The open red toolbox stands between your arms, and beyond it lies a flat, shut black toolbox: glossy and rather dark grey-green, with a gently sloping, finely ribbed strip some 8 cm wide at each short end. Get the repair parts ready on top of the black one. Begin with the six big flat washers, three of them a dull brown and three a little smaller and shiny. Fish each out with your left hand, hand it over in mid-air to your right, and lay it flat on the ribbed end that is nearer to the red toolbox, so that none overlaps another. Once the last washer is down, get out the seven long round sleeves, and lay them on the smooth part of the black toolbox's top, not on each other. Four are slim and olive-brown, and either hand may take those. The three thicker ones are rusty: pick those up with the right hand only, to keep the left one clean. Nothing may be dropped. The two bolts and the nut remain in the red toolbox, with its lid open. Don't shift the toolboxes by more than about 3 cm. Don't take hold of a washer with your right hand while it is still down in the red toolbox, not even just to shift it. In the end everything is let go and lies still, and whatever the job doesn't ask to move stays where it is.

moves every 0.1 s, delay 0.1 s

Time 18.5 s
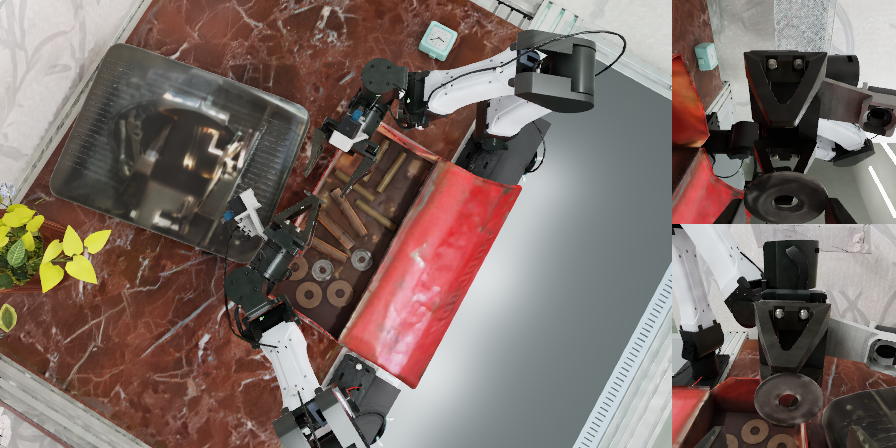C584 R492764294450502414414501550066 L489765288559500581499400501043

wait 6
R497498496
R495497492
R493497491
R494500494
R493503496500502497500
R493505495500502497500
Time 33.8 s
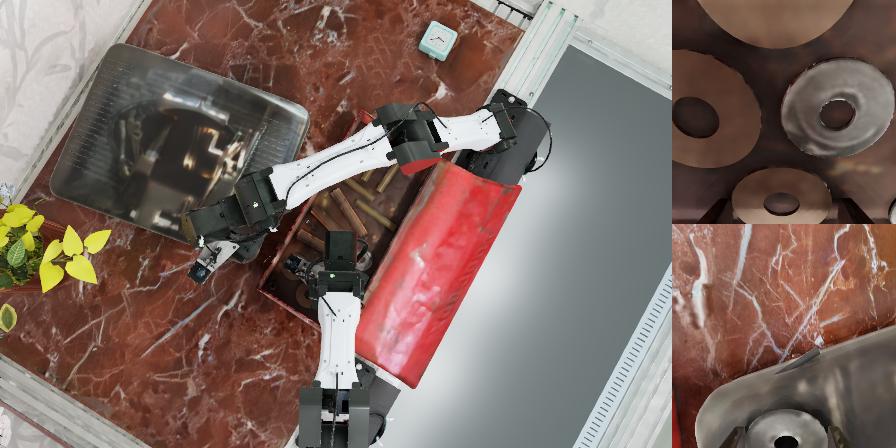C584 R446798272467592482421483559053 L499822249502600499551500586051

R497497499 L499503498500501500490
R497497499 L499503498500501500490
R498497499 L499503498499500500490
R498497499 L499503498
R498497499 L499503498
R498497499 L499503498
R498497499 L499503498
R498497499 L499503498
R498497499 L499503498
R498497499 L499503498
R498497499 L499503498
R498497499 L499503498
R498497499 L500503498
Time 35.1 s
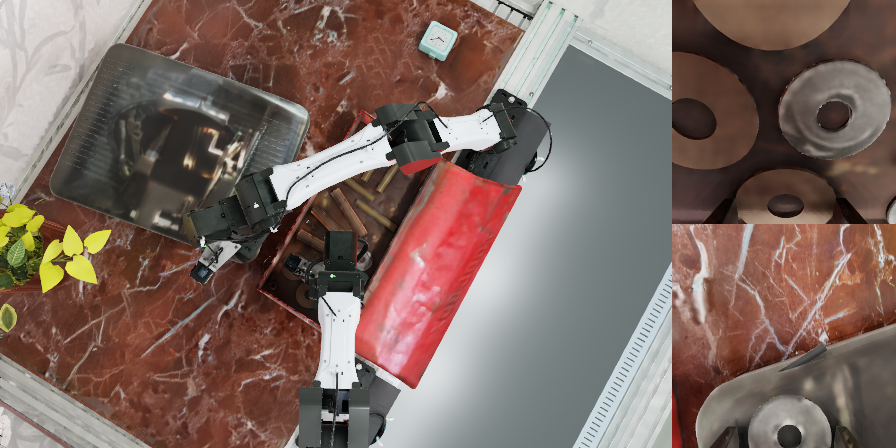C584 R446798272466592482421483559053 L499822249502600499551500586051

R498497500 L500503498
R498492500499500500522 L499503498
R498487500499500500522 L499503498
R499478500498500501511 L499498500
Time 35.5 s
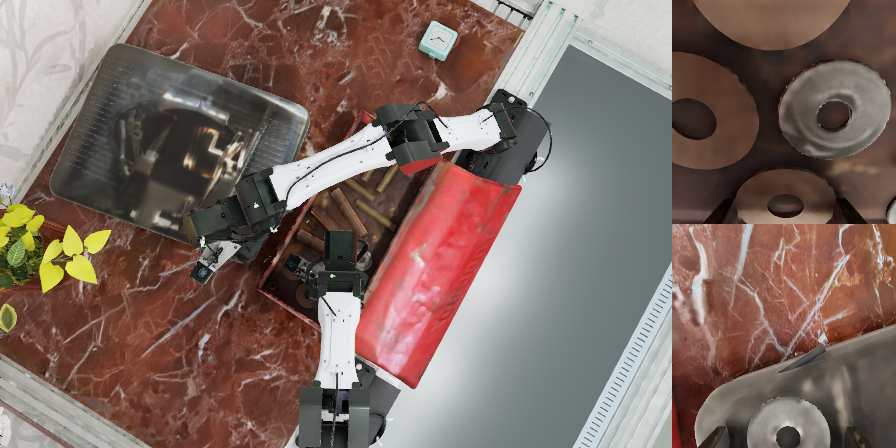C584 R445797272466592482421482559074 L499822249502600499551500586051

R501471500497499501500 L499492502
R507470508495498501500 L498481502
R512464514492498502500 L497469503
R515464522489498504500 L495458504
